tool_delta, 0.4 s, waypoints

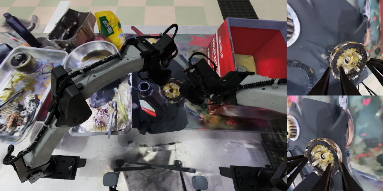R 167 520 252, -16 90 40, 80 35 -48, 22. L 70 519 305, 34 94 7, 83 -26 -50, 23. Camera 572, -3 91 42, 100 3 0

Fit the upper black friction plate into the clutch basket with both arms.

R500501500501500500505 L500499504500500499505
